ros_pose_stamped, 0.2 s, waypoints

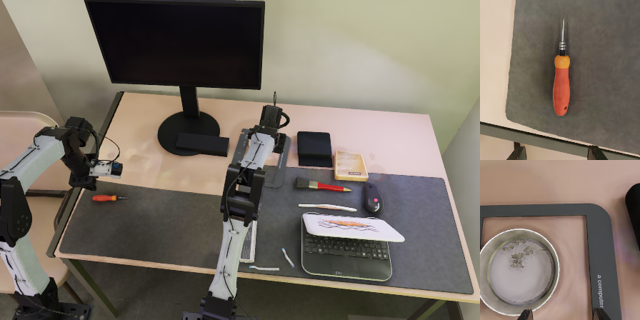R 611 -352 77, 61 -12 -79, -17 -98 1, 42. L 371 198 118, 15 -4 -99, -98 -12 -14, 41. Camera -288 -311 1076, 63 5 -77, 7 -100 0
right_pose: {position: {x: 0.6114, y: -0.3519, z: 0.0774}, orientation: {x: 0.942, y: -0.080, z: 0.325, w: 0.034}}
right_gripper: {position: 0.0415}
left_pose: {position: {x: 0.3714, y: 0.1976, z: 0.1178}, orientation: {x: -0.745, y: 0.662, z: -0.068, w: 0.033}}
left_gripper: {position: 0.0413}

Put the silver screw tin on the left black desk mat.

right_pose: {position: {x: 0.6302, y: -0.3504, z: 0.0822}, orientation: {x: 0.931, y: -0.082, z: 0.354, w: 0.030}}
right_gripper: {position: 0.0329}
left_pose: {position: {x: 0.3715, y: 0.1977, z: 0.1177}, orientation: {x: -0.746, y: 0.661, z: -0.068, w: 0.033}}
left_gripper: {position: 0.0422}
